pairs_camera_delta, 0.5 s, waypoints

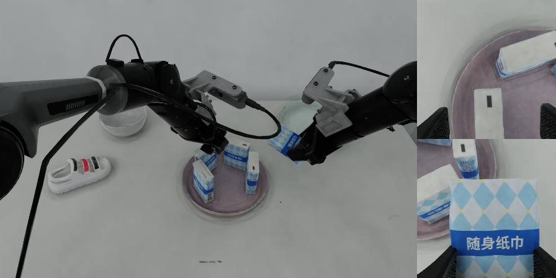R 177 15 576, -45 35 82, 58 -59 57, 48. L -3 3 607, 35 38 86, 74 46 -50, 61. Camera 527, 0 -71 -70

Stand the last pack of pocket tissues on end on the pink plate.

R: position x=-20 y=-24 z=-84 rotation rx=+12.3 ry=-11.2 rz=+6.6 grip=-20 | L: position x=+29 y=-45 z=-113 rotation rx=-11.4 ry=+12.3 rz=-16.1 grip=-5
